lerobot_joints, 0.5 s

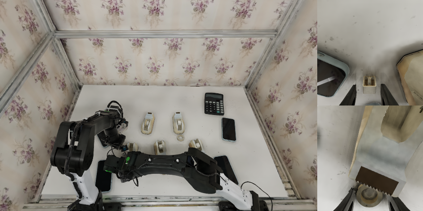R joints 75 138 110 -52 14 54, 166 173 14, 29 10 -95, 35 -94 0, 49. L joints -9 103 61 -48 1 18, 296 259 22, -1 0 -100, -44 -90 1, 37. Camera -135 59 870, 64 -2 -77, -1 -100 1
{"right_j1.pos": 75.0, "right_j2.pos": 138.4, "right_j3.pos": 110.5, "right_j4.pos": -52.3, "right_j5.pos": 14.3, "right_j6.pos": 54.1, "right_grip.pos": 53, "left_j1.pos": -8.5, "left_j2.pos": 103.3, "left_j3.pos": 60.9, "left_j4.pos": -48.4, "left_j5.pos": 0.6, "left_j6.pos": 17.6, "left_grip.pos": 39}

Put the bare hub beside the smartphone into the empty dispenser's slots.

{"right_j1.pos": 74.9, "right_j2.pos": 138.7, "right_j3.pos": 110.2, "right_j4.pos": -52.6, "right_j5.pos": 14.0, "right_j6.pos": 54.1, "right_grip.pos": 54, "left_j1.pos": -8.5, "left_j2.pos": 103.3, "left_j3.pos": 60.9, "left_j4.pos": -48.4, "left_j5.pos": 0.7, "left_j6.pos": 17.6, "left_grip.pos": 12}
